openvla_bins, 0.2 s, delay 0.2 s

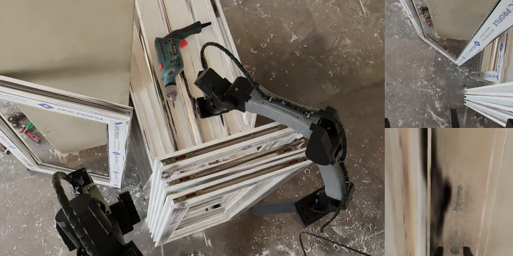R 33 -58 1081, -37 15 92, 89 -21 40, 17. L -193 159 647, -39 -21 90, 88 -37 30, 93. Camera 1612, 21 -28 -94

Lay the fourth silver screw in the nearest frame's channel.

128 128 128 128 128 128 19 128 128 128 128 128 128 255
